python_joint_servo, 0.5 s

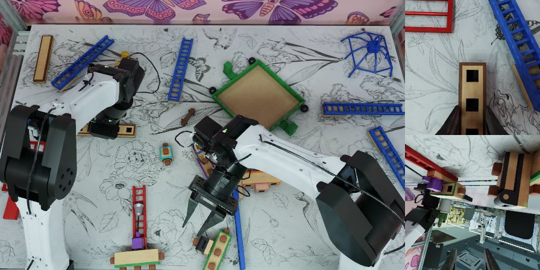R joints 45 111 77 -68 -58 62, 121 22 130, -69 52 -51, -50 -85 -19, 31. L joints -16 126 90 -62 -30 -106, 387 277 31, 2 51 -86, 100 -4 0, 31. Camera 3 2 866, 40 0 -92, 0 -100 0
right.servo_j([0.786, 1.944, 1.340, -1.190, -1.014, 1.089])
right.gripper.move(0.031)
left.servo_j([-0.279, 2.196, 1.567, -1.074, -0.515, -1.850])
left.gripper.move(0.031)

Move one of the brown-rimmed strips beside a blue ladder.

right.gripper.move(0.032)
left.servo_j([-0.276, 2.215, 1.544, -1.024, -0.499, -1.843])
left.gripper.move(0.000)
